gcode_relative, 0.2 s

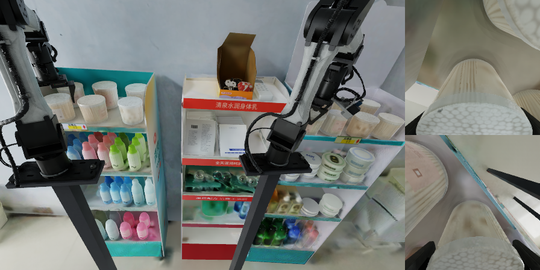R 165 -526 65, -3 4 -100, -68 74 5, 89. L 303 425 60, -2 -1 -100, 43 -90 0, 93. Camera -418 -1 408, 81 -14 -57, -13 -99 6

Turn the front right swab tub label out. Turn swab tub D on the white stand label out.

T1 G91 G1 X-0.1 Y-0.2 Z-0.7 A-0.2 B-0.1 C0.4 S79.8
T2 G91 G1 X0.0 Y0.0 Z0.0 A0.0 B0.0 C0.0 S94.0
